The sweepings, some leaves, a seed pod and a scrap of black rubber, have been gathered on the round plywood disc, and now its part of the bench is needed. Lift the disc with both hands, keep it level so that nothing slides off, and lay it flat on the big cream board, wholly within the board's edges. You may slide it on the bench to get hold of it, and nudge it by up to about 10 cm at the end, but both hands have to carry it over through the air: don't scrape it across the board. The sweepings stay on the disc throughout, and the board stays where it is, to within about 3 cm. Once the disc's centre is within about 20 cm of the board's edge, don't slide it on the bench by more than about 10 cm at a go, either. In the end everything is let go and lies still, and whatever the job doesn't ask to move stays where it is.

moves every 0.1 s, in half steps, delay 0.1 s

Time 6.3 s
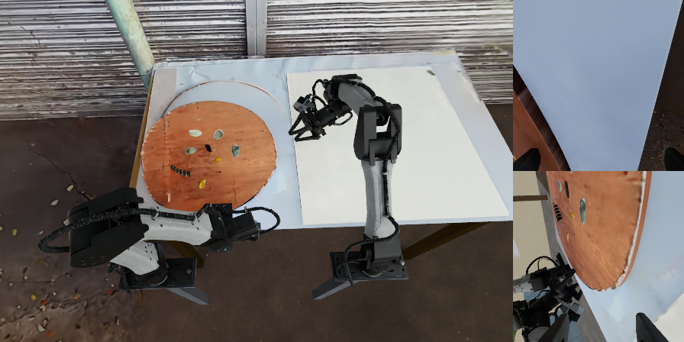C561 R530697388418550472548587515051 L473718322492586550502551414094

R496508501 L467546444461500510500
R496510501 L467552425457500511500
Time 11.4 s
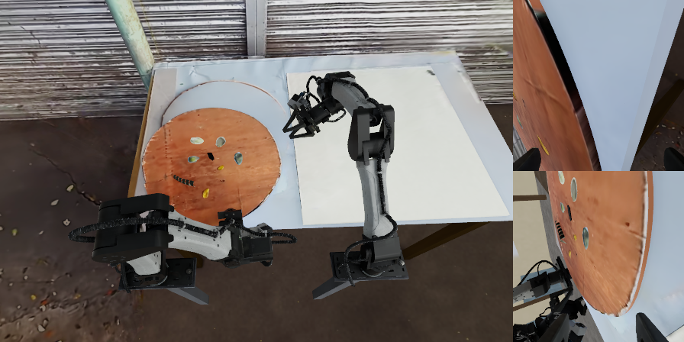C561 R525698391419551471548586515051 L481716320492573568508568427093

R504506494 L490572465471510508500
R507506495 L479570446459508510500
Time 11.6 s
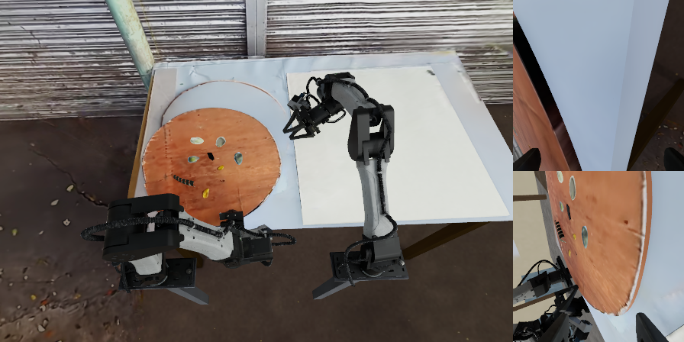C561 R526698390419550471549586514051 L481720321492574567505568427093

R506504498 L483566428457506509500
R506502500509500501500 L483574406450506509500
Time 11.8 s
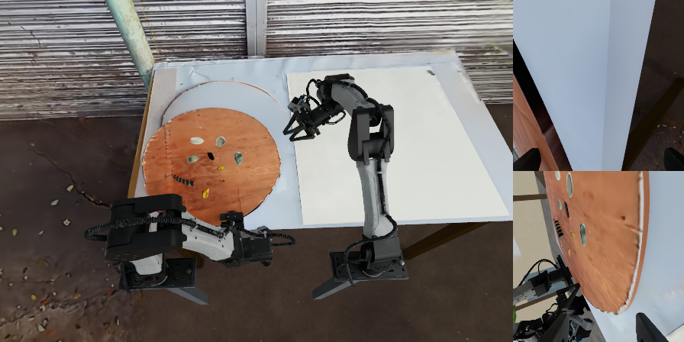C561 R526699390419550470549586512051 L481720320492574567505567426093

R506502500509500501500 L499574386451506505500
R507498502511500502500 L515572365450504503500
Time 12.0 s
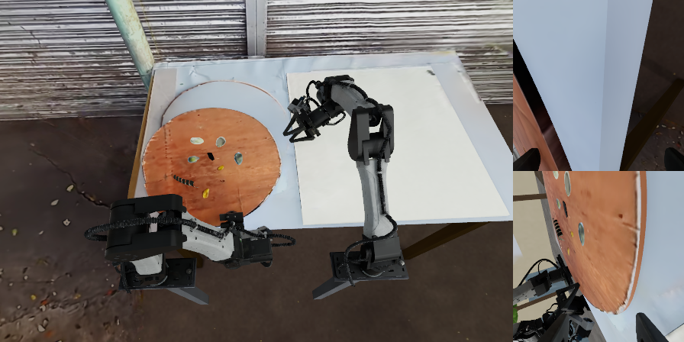C561 R526700389419550469549586511051 L482721319492574567505567426094

R506492506513498502500 L524572360448504502500
R506488506513498502500 L535572360446498498500
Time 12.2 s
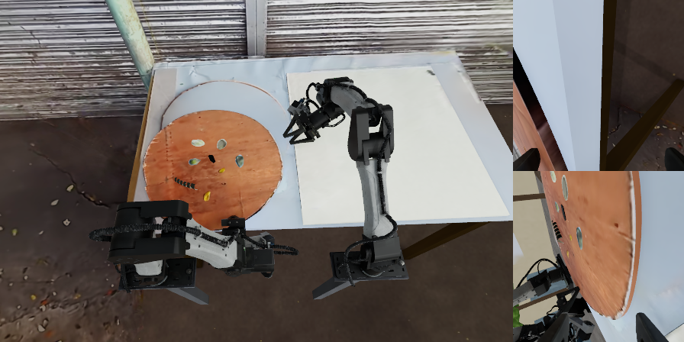C561 R526701388419550469549586511051 L484721315493573568503568427094

R506488506513498502500 L541572360447496496500
R506488506513498502500 L530572377448496497500
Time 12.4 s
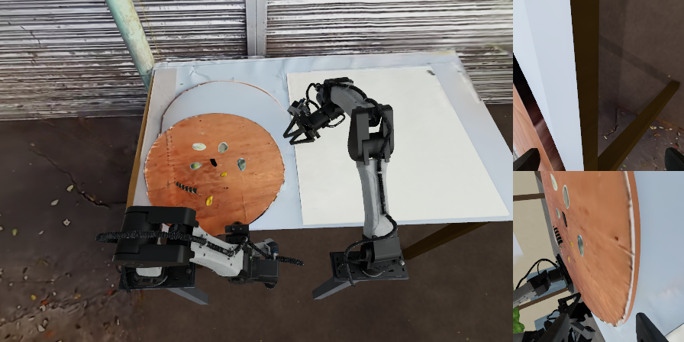C561 R526702388419550469549587511051 L487721310494574568504568427094

R508488506513500502500 L525572387448496497500
R508490506513500502500 L515570401451496499500
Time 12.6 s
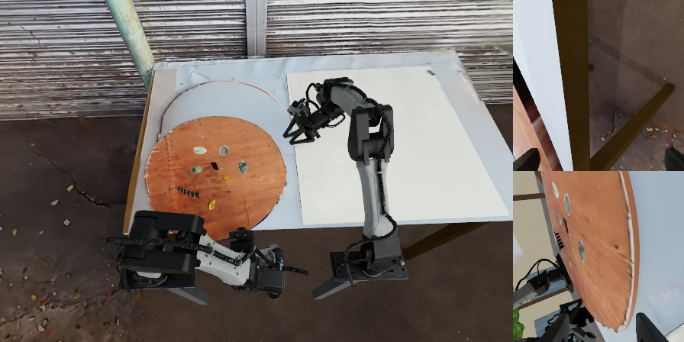C561 R526702388419550469549587511051 L490721306495574567505567426094

R510492503513498502500 L517570405451496499500
R508488506516498503500 L507562425460498502500
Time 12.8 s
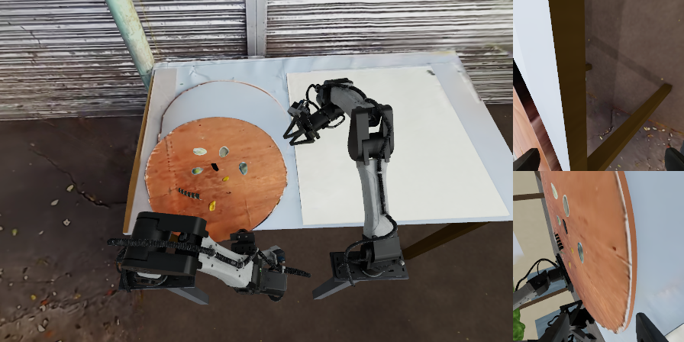C561 R526702388419550468549587510051 L490721305494574567506567426094

R508488504516498503500 L496552448469500503500
R508490504513498502500 L491534474478502504500
